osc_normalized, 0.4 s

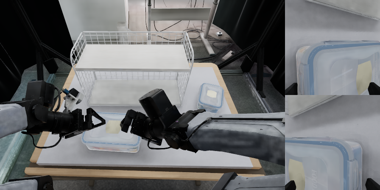R 223 3 67, 40 54 -74, -4 -79 -61, 94. L 232 146 70, 34 -60 -73, -8 -79 61, 94. Camera -64 -32 569, 66 2 -75, 1 -100 -1

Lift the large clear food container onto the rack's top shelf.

[-0.003, 0.045, 0.097, 0.002, 0.001, 0.000, -1.00, 0.000, -0.042, 0.095, 0.000, 0.000, 0.000, -1.00]
